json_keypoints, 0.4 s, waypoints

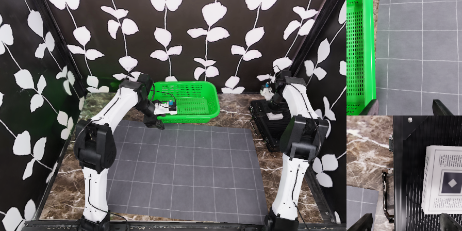R 502 -406 109, 23 -3 -97, 14 -99 6, 77. L 418 94 156, 6 -51 -86, -100 4 -9, 64. Camera -124 40 860, 63 1 -77, 1 -100 0
{"right": {"points": [473.8, -403.0, 225.9, 495.4, -358.6, 106.3, 508.6, -454.1, 112.3]}, "left": {"points": [411.2, 154.9, 258.6, 376.1, 95.4, 151.8, 459.9, 92.0, 159.4]}}

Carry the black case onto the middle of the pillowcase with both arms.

{"right": {"points": [467.8, -348.5, 227.3, 476.8, -317.2, 102.0, 487.7, -412.8, 116.6]}, "left": {"points": [328.3, 158.8, 284.4, 285.2, 122.0, 170.5, 369.8, 115.4, 172.2]}}
